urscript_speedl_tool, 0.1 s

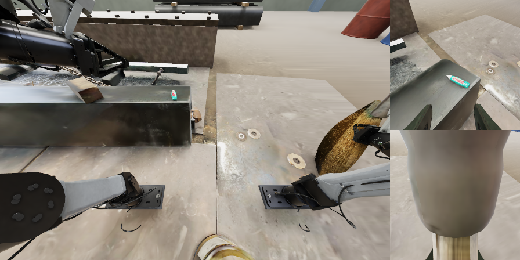R 690 357 280, 39 33 86, 92 -8 -39, 26. L -202 122 325, 65 42 64, 71 -2 -71, 49. Camera 602, 0 80 60, 100 0 0

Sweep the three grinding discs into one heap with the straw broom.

speedl(in_tool([0.009, -0.088, 0.003, 0.00, 0.00, -0.03]), a=5) # right
rq_move(255) # right
speedl(in_tool([0.000, 0.000, 0.000, 0.00, 0.00, 0.00]), a=5) # left
rq_move(122) # left
